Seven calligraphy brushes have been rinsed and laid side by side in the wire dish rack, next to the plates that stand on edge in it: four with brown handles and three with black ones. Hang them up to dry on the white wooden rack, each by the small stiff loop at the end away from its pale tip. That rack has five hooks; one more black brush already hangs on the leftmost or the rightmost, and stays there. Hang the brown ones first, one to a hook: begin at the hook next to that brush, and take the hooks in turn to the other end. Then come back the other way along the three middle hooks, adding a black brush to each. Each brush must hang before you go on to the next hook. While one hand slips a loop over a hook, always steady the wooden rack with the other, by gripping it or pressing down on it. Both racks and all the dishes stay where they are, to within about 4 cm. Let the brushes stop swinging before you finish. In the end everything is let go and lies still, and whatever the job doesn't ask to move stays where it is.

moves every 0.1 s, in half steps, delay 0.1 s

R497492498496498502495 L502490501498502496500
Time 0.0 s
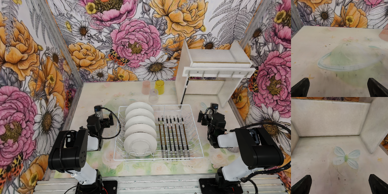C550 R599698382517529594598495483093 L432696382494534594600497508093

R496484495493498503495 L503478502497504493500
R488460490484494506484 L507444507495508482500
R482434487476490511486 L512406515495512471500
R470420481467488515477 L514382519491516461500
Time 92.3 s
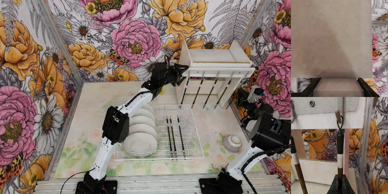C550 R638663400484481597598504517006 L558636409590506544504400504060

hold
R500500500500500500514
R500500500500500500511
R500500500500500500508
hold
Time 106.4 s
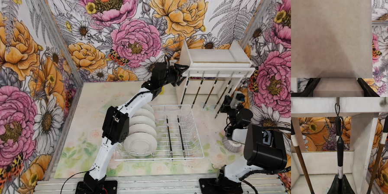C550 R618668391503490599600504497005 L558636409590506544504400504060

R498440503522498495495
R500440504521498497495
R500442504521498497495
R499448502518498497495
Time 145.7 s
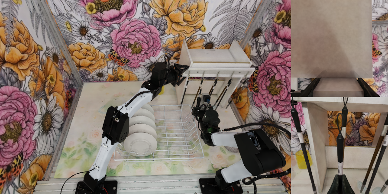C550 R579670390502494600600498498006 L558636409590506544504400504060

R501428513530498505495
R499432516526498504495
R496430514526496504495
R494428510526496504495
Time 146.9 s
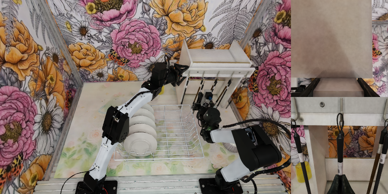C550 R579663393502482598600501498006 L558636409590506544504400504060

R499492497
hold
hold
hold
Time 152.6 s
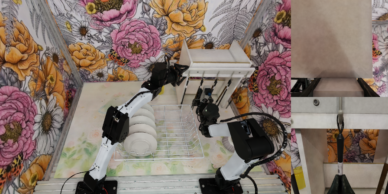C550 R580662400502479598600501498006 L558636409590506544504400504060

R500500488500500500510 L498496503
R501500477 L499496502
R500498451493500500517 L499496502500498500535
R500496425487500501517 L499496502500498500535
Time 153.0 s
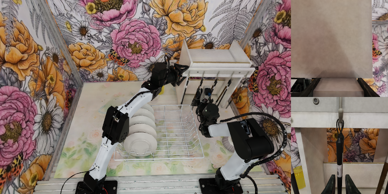C550 R580663399502480598600500498021 L558637409590507543505400505065

R499488416476500501539 L498488506502494497522
R495498421466500502530 L498464511508490491500
R498526444460502500526 L495462508508490491500
R501558461456502498511 L489460507508490491500
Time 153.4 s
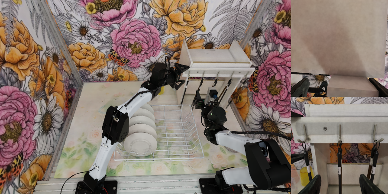C550 R579652387501481598600502500065 L557641408591511540509401508094

R502578482460502496506 L482460503508490491500
R502568489469502497500 L475460498508490491500
R501548491481502497500 L464458494506490490500
R500532488488502500500 L456458491505490492500
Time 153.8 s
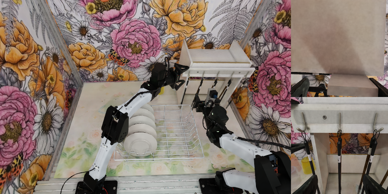C550 R580657384501494600600501499073 L557641407591510540508401507094

R500524488491502499500 L448456489505490492500
R500522488493502500500 L443456490505488492500
R501518491493502500500 L449454498505486492500
R502514494 L450410504518484483500
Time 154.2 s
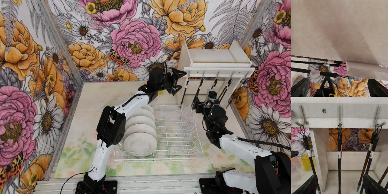C550 R579659384501497600600500499073 L553650402591519536514402515094

R502506497 L459358505529484476500
L464340505536484473500
L469336509537484471500
L470344510536486473500
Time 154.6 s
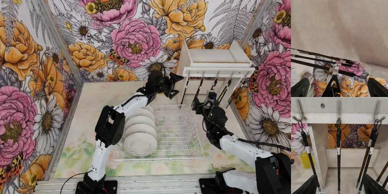C550 R580661383502499600600501498073 L551655402590523536517403520094

L472352511535484475500
L472352511533484474500
L475358510533484474500
L472376506529488476500
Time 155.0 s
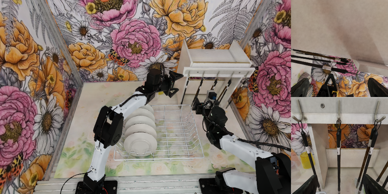C550 R580661383502499600600501498073 L549649401591520538515402517094

L475410503524492480500
L478448501517494487500
L487478501510496492500
L493488500509498494500
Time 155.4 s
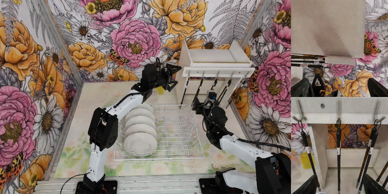C550 R580661383502499600600501498073 L545636401590511542508401509094

L491486499509498494500
L486480496510500492500
L484472495511500490500
L490468496513500491500
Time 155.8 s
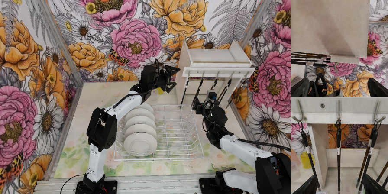C550 R580661383502499600600501498073 L543638401589512543509401510094

L497470498513500491500
L504476498510500492500
L506480499510500492500
L504480500510500492500
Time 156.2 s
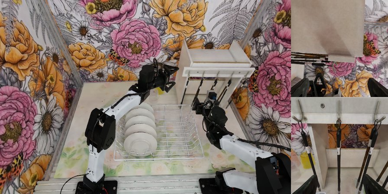C550 R580661383502499600600501498073 L542637401589511544508401510094

L504480500510500492500
L503482499509500494500
L503488499508500495500
L503492499
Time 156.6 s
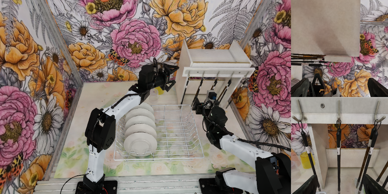C550 R580661383502499600600501498073 L542635401589508544506400507094

L502496501
hold
hold
hold
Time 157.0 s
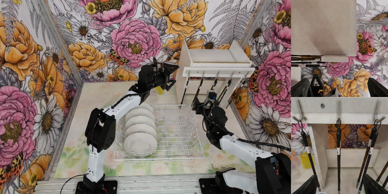C550 R580661383502499600600501498073 L542634401590506544504400505094

L500504500
hold
hold
hold
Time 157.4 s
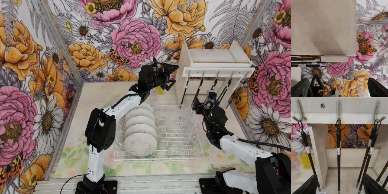C550 R580661383502499600600501498073 L542634401590506544504400505094

hold
hold
hold
hold
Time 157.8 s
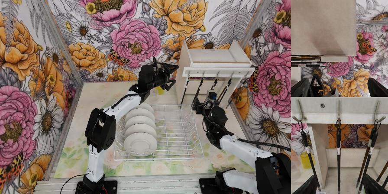C550 R580661383502499600600501498074 L542634401590506544504400505094

hold
hold
hold
hold
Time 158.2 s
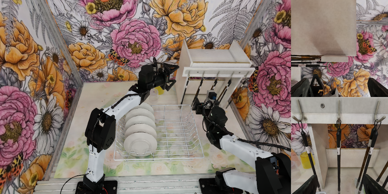C550 R580661383502499600600501498074 L542634401590506544504400505094

done
